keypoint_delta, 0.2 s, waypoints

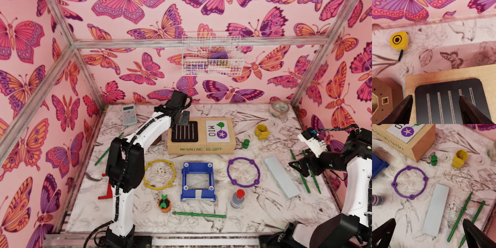R 414 663 379, -36 76 54, 84 1 55, 93. L -43 730 639, 8 77 63, 99 0 -13, 62. Camera 880, -1 77 64, 100 1 0

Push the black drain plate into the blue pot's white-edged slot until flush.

R500500500 L532514527475494520483493498
